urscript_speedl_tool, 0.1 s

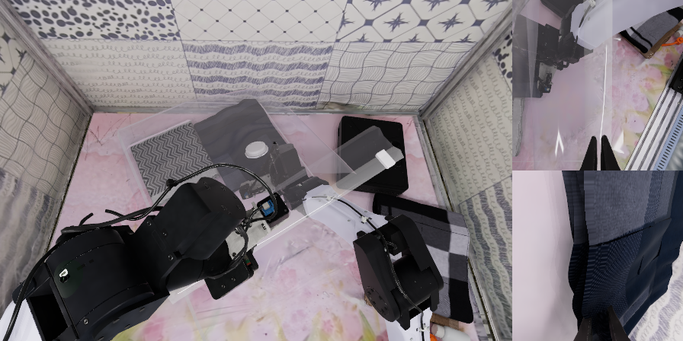R 36 744 370, -32 73 60, -35 -68 64, 13. L -12 446 89, 48 83 28, 50 0 -87, 3. Camera 766, 0 90 44, 100 0 0

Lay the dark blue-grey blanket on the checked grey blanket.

speedl(in_tool([-0.002, 0.001, 0.003, 0.00, 0.00, 0.00]), a=5) # right
rq_move(255) # right
speedl(in_tool([0.000, 0.000, 0.000, 0.00, 0.00, 0.00]), a=5) # left
rq_move(255) # left
